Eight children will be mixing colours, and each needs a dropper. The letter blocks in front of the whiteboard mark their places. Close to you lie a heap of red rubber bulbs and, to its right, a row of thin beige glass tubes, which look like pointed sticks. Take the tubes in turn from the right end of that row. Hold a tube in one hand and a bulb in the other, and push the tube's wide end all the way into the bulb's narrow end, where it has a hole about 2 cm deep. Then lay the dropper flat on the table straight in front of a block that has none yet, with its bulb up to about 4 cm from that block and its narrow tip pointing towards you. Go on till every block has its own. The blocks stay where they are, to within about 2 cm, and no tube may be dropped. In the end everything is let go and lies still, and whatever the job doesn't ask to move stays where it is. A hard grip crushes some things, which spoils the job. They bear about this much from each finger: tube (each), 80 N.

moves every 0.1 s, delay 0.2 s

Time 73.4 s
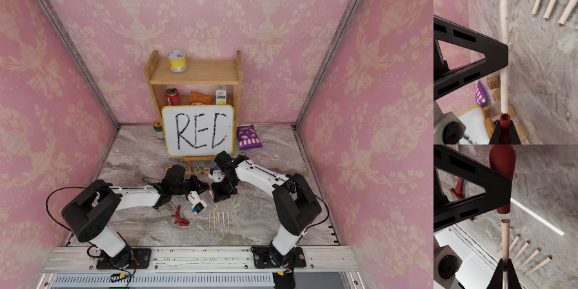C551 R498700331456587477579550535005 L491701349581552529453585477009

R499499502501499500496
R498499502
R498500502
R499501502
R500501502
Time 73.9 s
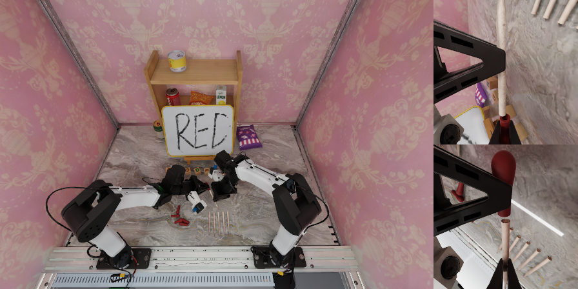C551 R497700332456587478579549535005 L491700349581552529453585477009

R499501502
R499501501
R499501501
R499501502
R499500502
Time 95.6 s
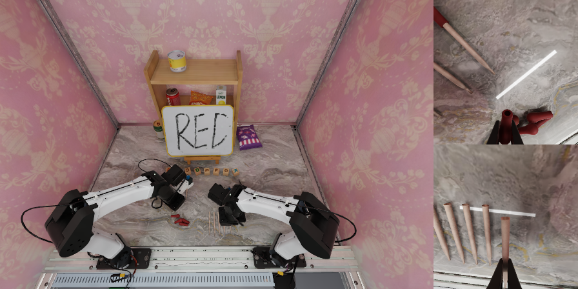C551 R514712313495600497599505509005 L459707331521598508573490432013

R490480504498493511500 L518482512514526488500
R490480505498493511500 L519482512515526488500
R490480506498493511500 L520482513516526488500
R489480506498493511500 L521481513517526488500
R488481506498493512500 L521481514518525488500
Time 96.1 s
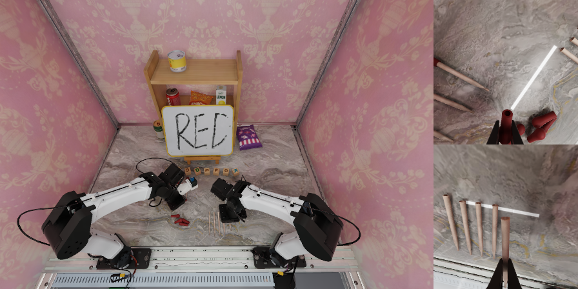C551 R513709314488599494598513515005 L463707334531594511550494413013

R488482507498493512500 L521480514518525488500
R488483507499493512500 L521479514519525489500
R487483508499492512500 L521478514520525489500
R487484508499492512500 L521478514520525489500
R486484509499492512500 L521479514521525489500
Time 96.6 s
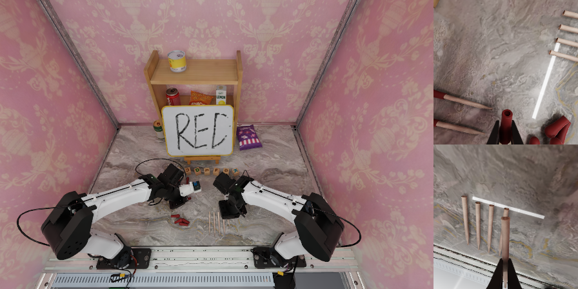C551 R511706316481598491596521520005 L467707337540590516524507403013

R486486509498493512500 L521478515521525489500
R486487509498493512500 L522478514522525489500
R486488510498493512500 L522478514522525489500
R485487510499492512500 L522479514523524490500
R484487511499492512500 L521479514523524490500
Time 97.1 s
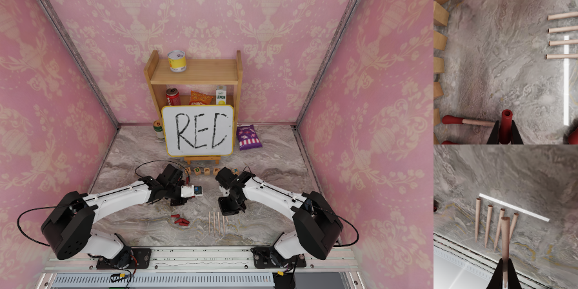C551 R509704319473596487592529525005 L472706340550584521499525403013

R484487511499492513500 L521480513524524491500
R484487512499493513500 L521481513524524491500
R485487512499493513500 L522482512524523492500
R484487512499493513500 L522482513524523492500
R484487512500493514500 L522481512525523492500
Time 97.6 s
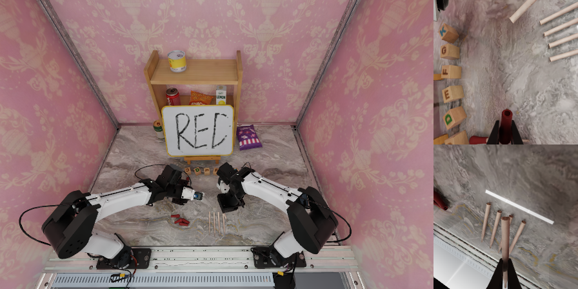C551 R506704322467593482588537530005 L476705343560576525477546414013

R485487511499493514500 L522481512526523492500
R484487513500494512500 L522481511527522492500
R483487515500495511500 L522480511527522492500
R483487515501496509500 L522480510528521492500
R485488514501497508500 L523479509528521492500
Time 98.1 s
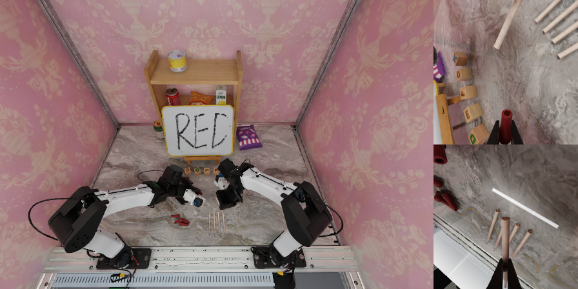C551 R503703325462590479583544534005 L481705346568568528460566436013

R488489511501498507500 L519479507522516493500
R489489509500498507500 L519479506521515493500
R490489508500499507500 L518479505520515493500
R490489509500499506500 L517482503519514494500
R491489508500499506500 L517484501515512494500
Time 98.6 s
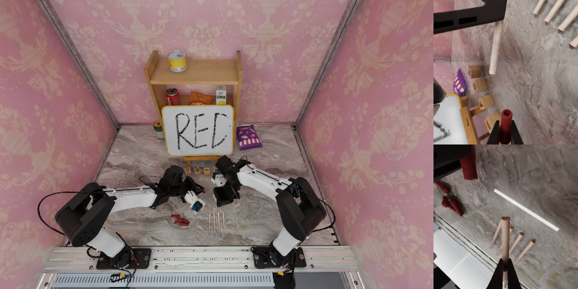C551 R501703328461589478582545535005 L485704349574559531453579461013

R492489507500499506500 L518483501513510494500
R493490506500499506500 L518483501510509494500
R494490505500499506500 L515483500508507495500
R494490505500499506500 L513482501506506495500
R494490505500499506500 L512481501505505494500
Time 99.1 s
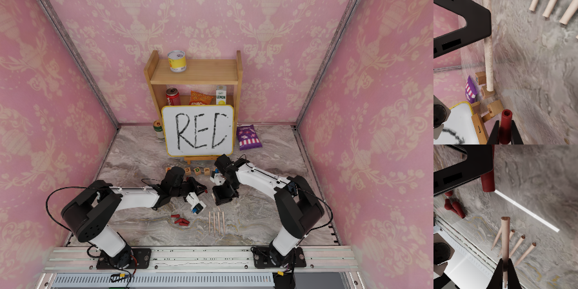C551 R500703329460589478582545535005 L487705349576557531450582471013

R494490504500499506500 L511481502505504494500
R495491503500499505500 L511481502505504494500
R496494501500499503500 L510482501504504495500
R498497500 L509484501504504495500
L507486502503503496500
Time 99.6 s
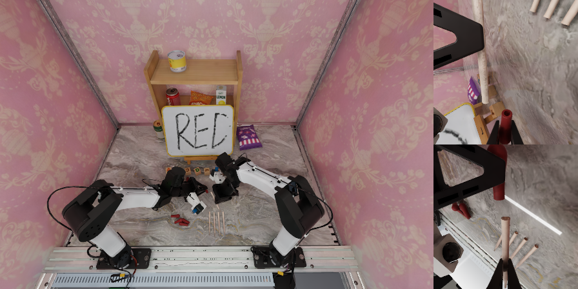C551 R499700330456587478579549536005 L489704349578555530451583474013

L505488502503502497500
L503492501
L501495501
L500497500
L499497500
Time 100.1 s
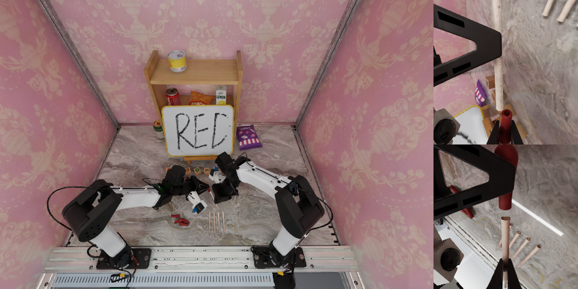C551 R498700330456587478579549536005 L491701349580552530453585477013

L499497500
hold
hold
L499502500
L499503500
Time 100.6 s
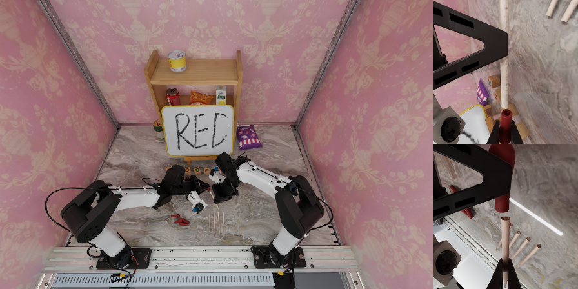C551 R498700330456587478579549536005 L491700349581551530454586478013

L499502500
L499502500
L499502500
R500501501501498500490 L499502500499500501490
R499502502502496501495 L499502500
R499502502502496501496 L499502500499499501489
R499502502501497501496 L500501501500499500489
R499501502 L500501501500499500490
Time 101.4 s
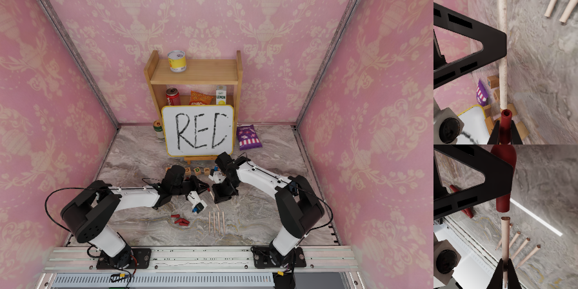C551 R498700330456587478578549538005 L490700349580552530453585477011

R499501502
R499501502
hold
hold
hold
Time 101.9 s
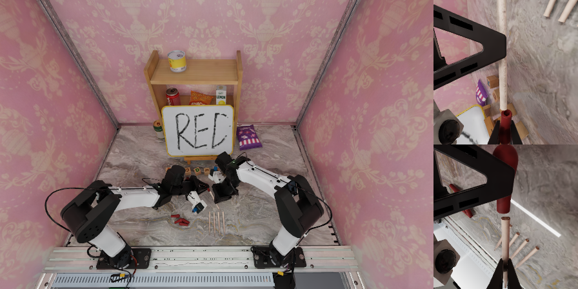C551 R498701330456587478578549539005 L490700349580552530453585477011

hold
hold
R499500500502498501496
R498501501503496501496
R498501501502496501496
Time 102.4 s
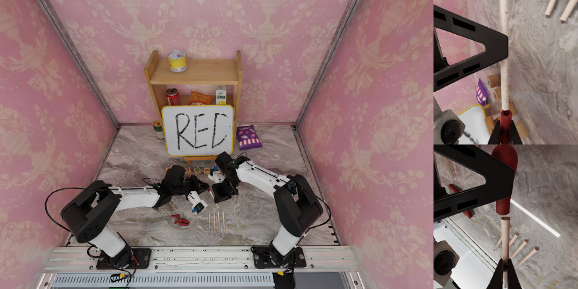C551 R498701331456587478577549540005 L490700349580552531453586478011

R498501501502497501496
R497500502
R497500502
R497500502
R497500502
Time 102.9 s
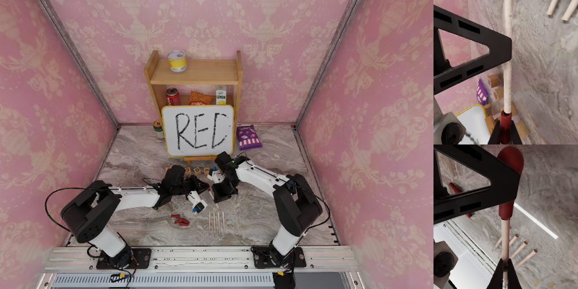C551 R498701331456587478576549543005 L491700349580551531454586477011

R497500503
R496500503
R496500504500501500496
R496499504
R496499504
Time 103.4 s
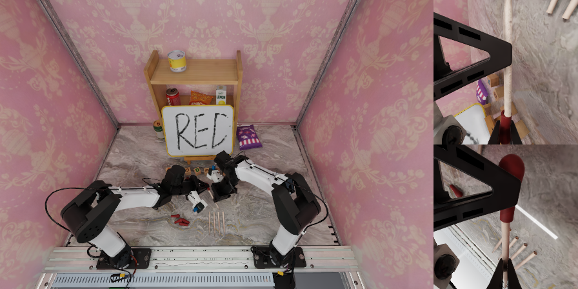C551 R497701332456587478576549543005 L490700350580552531454586477011

R497499503
R497499503
R497499503
R497499502
R497499503
R497499503
R497499503
R497500502
R498500503
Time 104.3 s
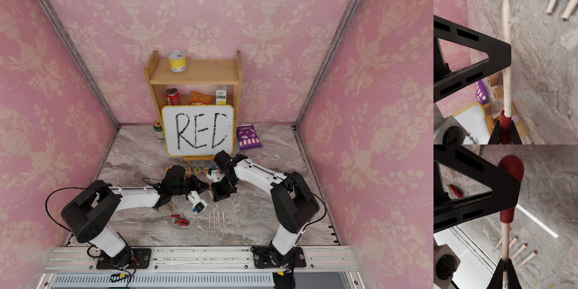C551 R497701332457587477576549542005 L490700350580552531453586477011

R498500503
R498500503
R498500503
R499498502499505499496
R500495501496510498496
R500495501497509498496
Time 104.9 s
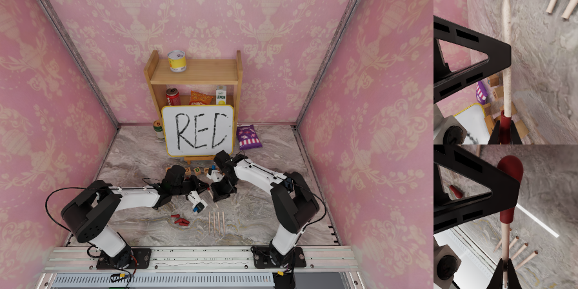C551 R497701332457587477577549541005 L490700350580552531454586477011

R501496502498506498496
R502497502500503498496 L500500498
R502498502 L500500498
R502499502502499499496 L500501498
R502501500503496499496
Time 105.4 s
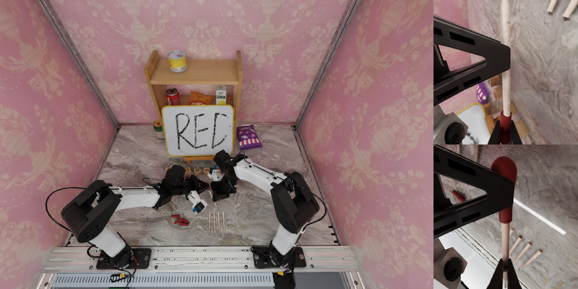C551 R496700333455587478580550534005 L491700349581551530454586478011

R503502498501496499496 L498501502
R504502497501496499496 L498502503
R504501497 L498502503
R503501496 L498502503
R503501496 L498501503
